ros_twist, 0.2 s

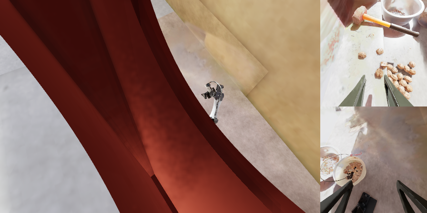R -7 -420 382, 32 -65 -69, -90 -43 -1, 93. L 462 249 212, 32 -66 -68, -91 -42 -1, 41. Camera 608 384 1904, -7 -43 -90, -99 17 0

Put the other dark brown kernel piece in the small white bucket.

right_twist: {linear: {x: 0.000, y: 0.000, z: 0.000}, angular: {x: 0.00, y: 0.00, z: 0.00}}
right_gripper: {position: 0.093}
left_twist: {linear: {x: -0.001, y: 0.000, z: 0.002}, angular: {x: 0.00, y: -0.02, z: 0.01}}
left_gripper: {position: 0.041}
